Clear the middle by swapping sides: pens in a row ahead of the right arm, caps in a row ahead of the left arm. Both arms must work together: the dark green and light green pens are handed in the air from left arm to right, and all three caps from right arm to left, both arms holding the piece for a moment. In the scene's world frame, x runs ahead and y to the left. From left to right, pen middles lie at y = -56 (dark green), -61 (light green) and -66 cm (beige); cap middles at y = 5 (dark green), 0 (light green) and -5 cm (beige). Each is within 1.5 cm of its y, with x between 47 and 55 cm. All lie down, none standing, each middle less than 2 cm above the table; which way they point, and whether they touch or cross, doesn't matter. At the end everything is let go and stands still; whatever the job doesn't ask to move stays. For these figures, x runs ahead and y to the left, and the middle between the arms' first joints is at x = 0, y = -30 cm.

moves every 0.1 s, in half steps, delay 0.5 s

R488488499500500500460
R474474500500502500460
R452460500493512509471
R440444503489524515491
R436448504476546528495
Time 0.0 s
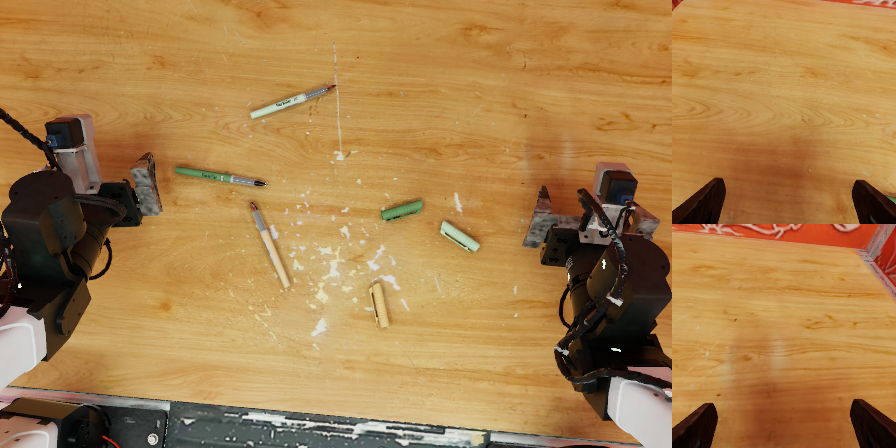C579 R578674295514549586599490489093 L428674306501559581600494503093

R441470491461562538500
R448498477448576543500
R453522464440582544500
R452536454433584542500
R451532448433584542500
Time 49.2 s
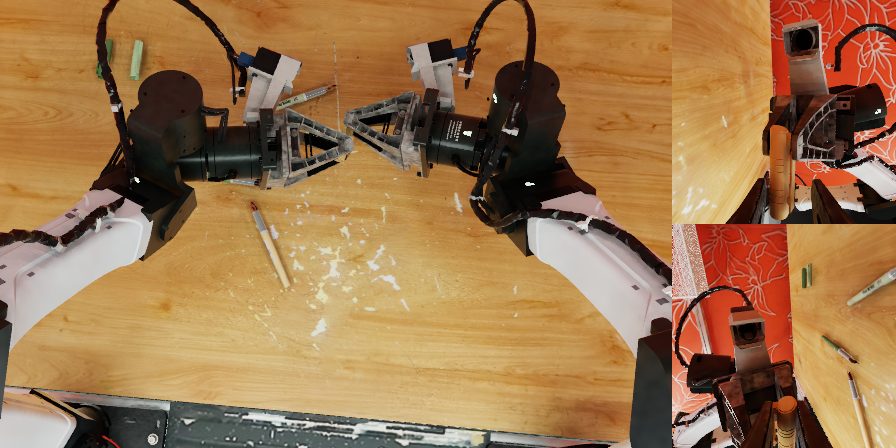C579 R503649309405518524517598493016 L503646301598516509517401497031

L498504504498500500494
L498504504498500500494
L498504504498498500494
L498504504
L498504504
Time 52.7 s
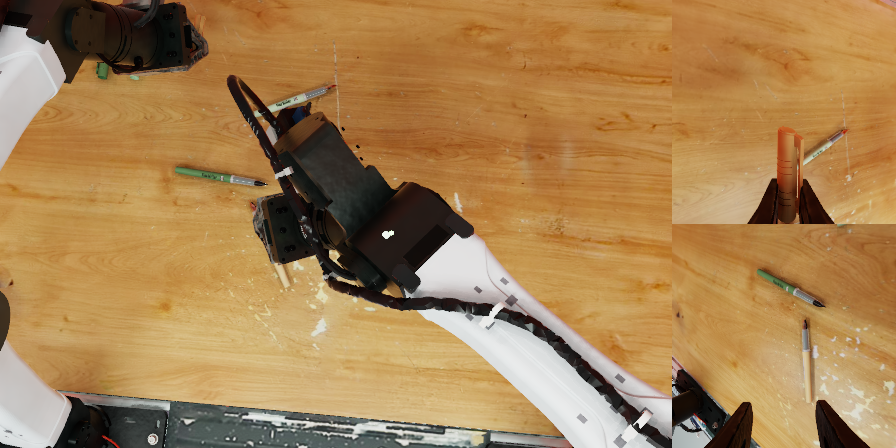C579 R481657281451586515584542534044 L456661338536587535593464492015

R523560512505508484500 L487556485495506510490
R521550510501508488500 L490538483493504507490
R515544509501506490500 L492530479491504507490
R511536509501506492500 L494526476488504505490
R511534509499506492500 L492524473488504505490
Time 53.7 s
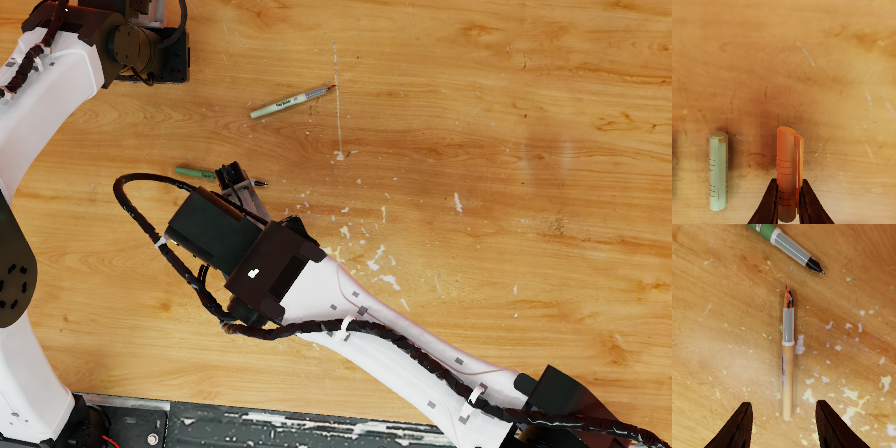C579 R478674275487597522590502543044 L442681344505593537600497496015

R512534505499506492500 L493526468486504505490
R512530505499506492500 L491526469486504505490
R508520503500504496500 L491526469486504505490
R504506504 L493526468486504505490
R502500504 L493526468486504505490
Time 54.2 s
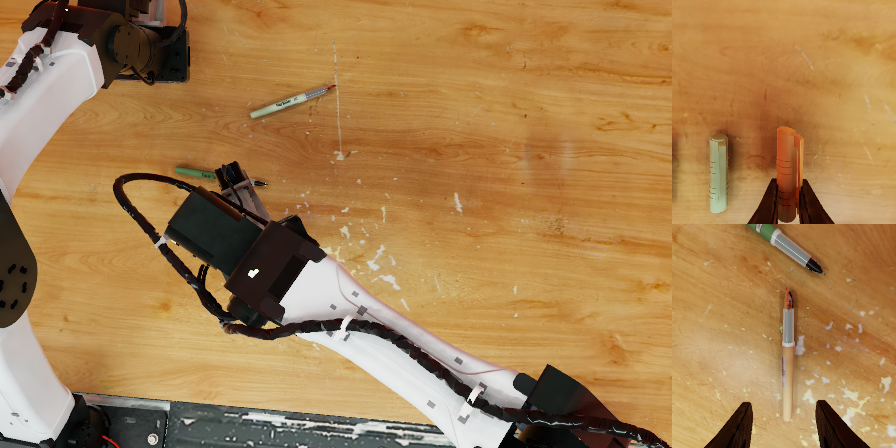C579 R478675276487597522590502543044 L442681344505592538600497495015

R503498506 L493526468486504505490
R502498504 L491526469486504505490
R502496504 L491526469484504505490
R502496502 L493524470486504505490
R502496502 L496520472488504505490
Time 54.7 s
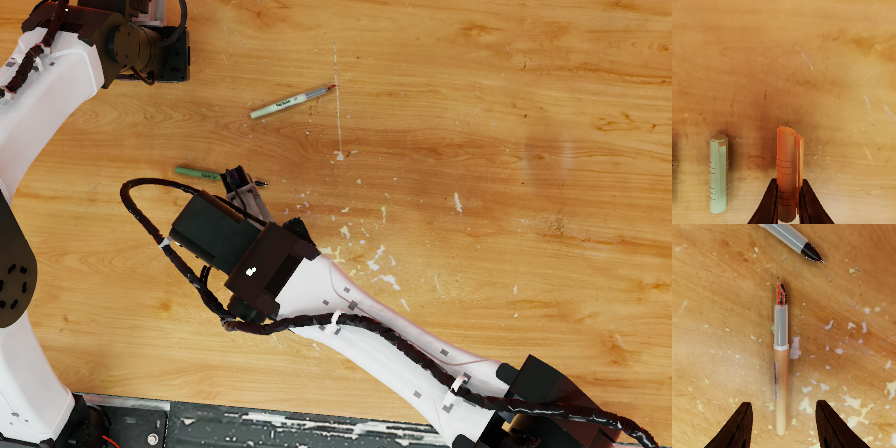C579 R479679276491597522590499543044 L442681344505592538600497495015

R502496502 L494520472488504505490
R504496504 L494520472488504505490
R504496504 L494518474488504503490
R502496502 L494516476488504503490
R502496502 L496516476488504503490
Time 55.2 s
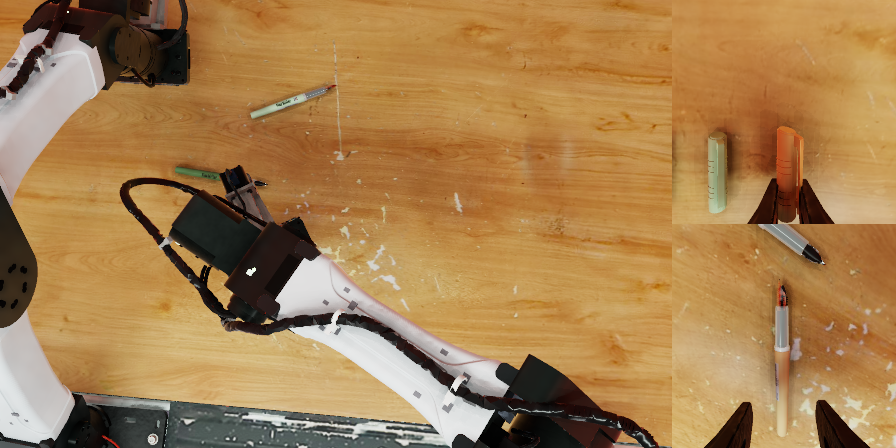C579 R479679276490597522590499543044 L442682344504593537600497495015

R502496502 L498516474488504503490
R502496502 L495518470488504503490
R502496500 L495520464488504503490
L494522460488504503490
L495522464490504503490
R502496502 L496514472494502503490
R502496502 L496516472494502503490
L500500500500500500490
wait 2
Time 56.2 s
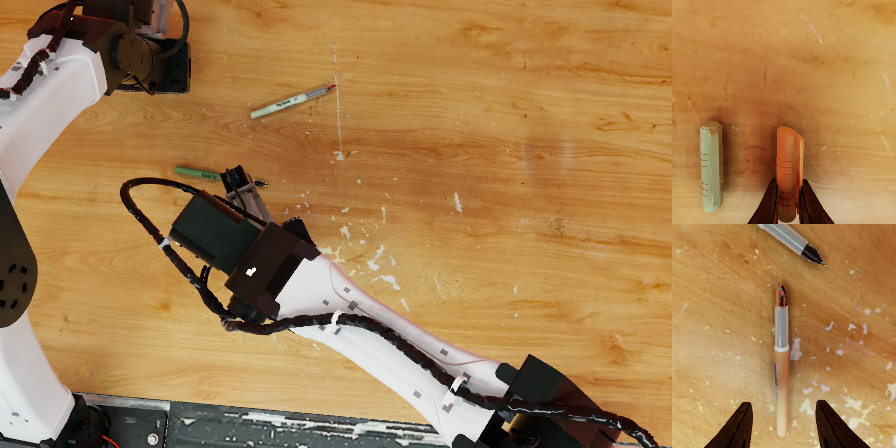C579 R479679276490597522590499543044 L442685341504594535600498495015

hold
L500502496
L499504494
L499504492
L499504490
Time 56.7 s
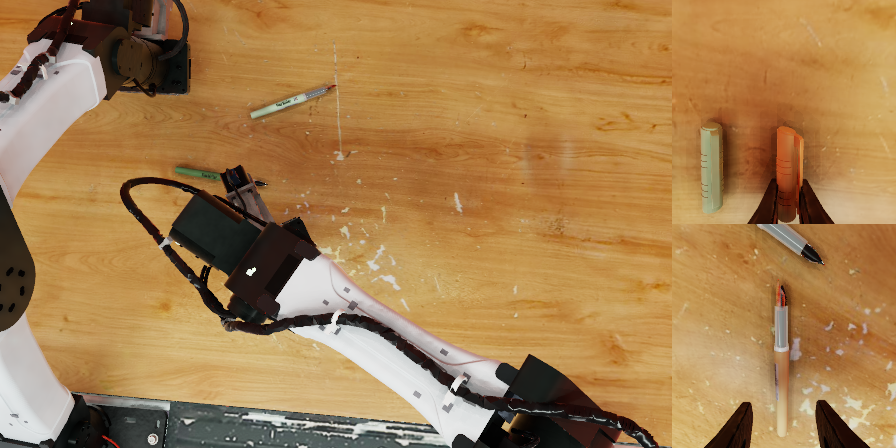C579 R479679276491597522591499542044 L442684342504593537600498495015

L499504490
R500500500 L499498490496500500514
R500502498 L499492490496500500511
R498506498 L499486490496500500509
R498508498 L499480490
R498510500 L499476490
R496510500 L499478490
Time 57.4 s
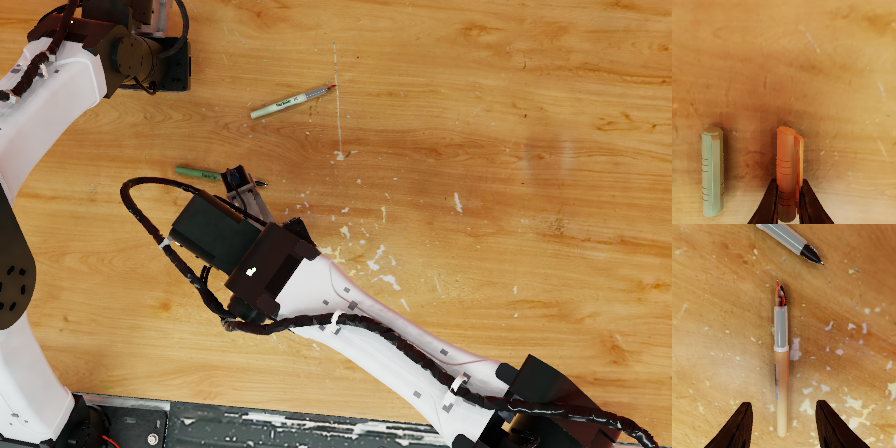C579 R479679276491597522591499542044 L442684342504593537600498495016

R496512500 L499476490
R494512501 L497472490
R496516500 L499468490
R496516502 L499466490
R496518500 L499464488
